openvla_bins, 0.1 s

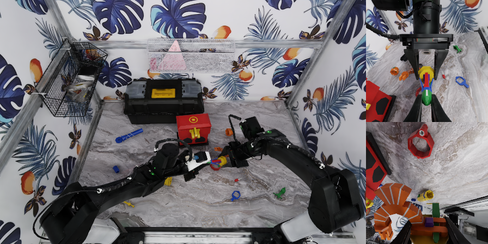R 164 161 836, -61 45 65, 24 89 -39, 41. L 86 156 775, 89 -4 45, 24 89 -39, 14. Camera 900, 0 -63 -78

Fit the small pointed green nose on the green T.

128 128 128 128 128 128 0 128 128 128 128 128 128 0
